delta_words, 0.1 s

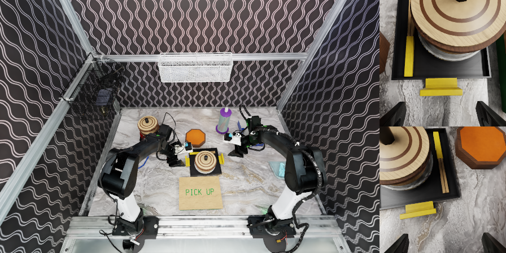R 208 789 480, -61 78 15, 10 -12 99, 78. L -49 817 434, 58 81 4, 7 0 -100, 79. Camera 879, -1 78 62, 100 1 0

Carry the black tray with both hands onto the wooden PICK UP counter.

R left 10 down 11 near 28 tipnear 6 ccw 8 tipright 2 open 1 L up 1 near 2 tipaway 0
